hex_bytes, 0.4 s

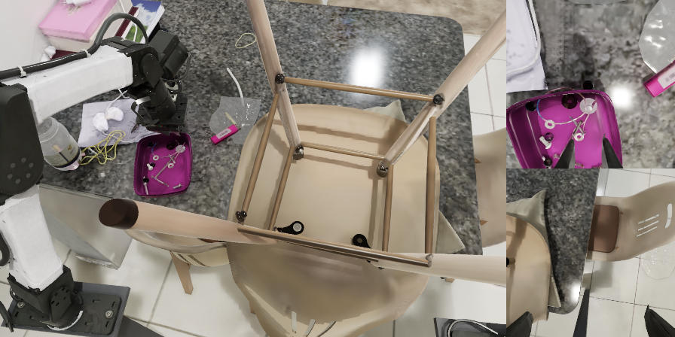R 471 392 320, 3 87 50, 100 1 -9, 92. L -215 626 505, 1 98 18, 100 0 -8, 21. Camera 707, -4 84 54, 100 5 0

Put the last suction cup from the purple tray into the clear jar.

8008008008008008000008038048E18037767F3C52
